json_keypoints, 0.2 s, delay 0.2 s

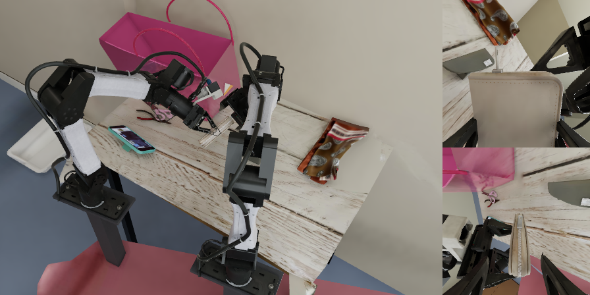R 307 -44 223, 16 58 -80, -10 -80 -60, 64. L 284 -6 171, 8 -88 -46, -60 -41 68, 80. Camera -449 -423 1064, 58 31 -75, 48 -88 1
{"right": {"points": [288.4, -113.6, 318.8, 311.2, -10.5, 247.9, 303.0, -77.4, 197.8]}, "left": {"points": [275.1, 100.3, 226.2, 254.3, -26.3, 205.3, 314.7, 14.7, 136.7]}}

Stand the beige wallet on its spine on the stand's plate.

{"right": {"points": [294.4, -99.5, 289.5, 315.0, 0.1, 213.3, 303.2, -68.6, 166.5]}, "left": {"points": [275.1, 100.3, 226.2, 257.5, -24.1, 201.7, 311.5, 12.6, 140.3]}}
